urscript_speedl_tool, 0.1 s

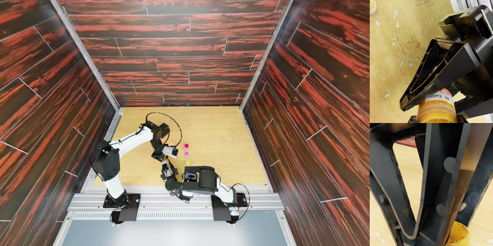R -118 799 313, -34 7 94, 93 -15 34, 30. L -123 763 311, 27 89 -37, -31 -28 -91, 31. Camera 884, 0 79 62, 100 0 0

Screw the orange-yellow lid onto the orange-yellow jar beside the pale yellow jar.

speedl(in_tool([0.000, -0.003, 0.002, 0.00, 0.00, 0.00]), a=5) # right
rq_move(204) # right
speedl(in_tool([0.000, 0.000, 0.000, 0.00, 0.00, 0.00]), a=5) # left
rq_move(205) # left
